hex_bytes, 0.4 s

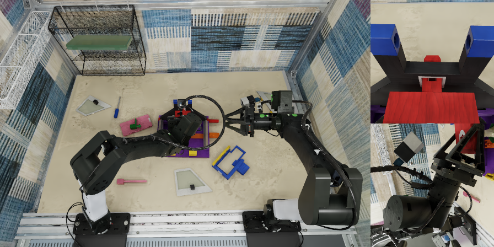R 136 661 400, -96 23 17, 20 96 -17, 34. L -25 782 491, 2 51 86, 100 -1 -2, 65. Camera 898, -2 86 51, 100 2 0

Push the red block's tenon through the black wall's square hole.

8008008008008008009DC82E7FF84C8017F0807BE0
